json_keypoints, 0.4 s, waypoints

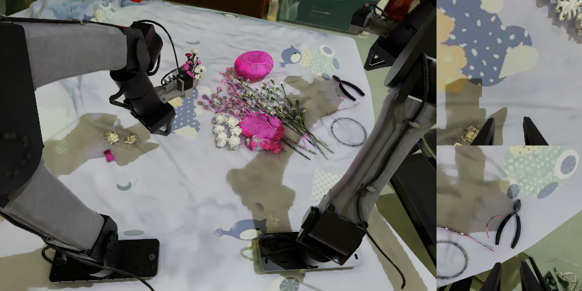R 427 -431 119, 26 10 -96, 73 -68 12, 23. L 282 105 62, 6 -16 -99, -75 -66 6, 33. Camera -80 -2 562, 52 -4 -85, -5 -100 2
{"right": {"points": [395.9, -443.9, 234.7, 411.3, -416.9, 116.9, 442.2, -445.7, 122.0]}, "left": {"points": [274.3, 124.0, 180.3, 261.7, 87.9, 63.5, 301.4, 122.5, 60.5]}}

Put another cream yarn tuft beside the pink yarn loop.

{"right": {"points": [396.0, -443.8, 235.0, 411.3, -416.9, 117.1, 442.1, -445.5, 122.2]}, "left": {"points": [285.2, -30.3, 185.8, 299.9, -63.2, 68.2, 316.0, -11.4, 68.2]}}
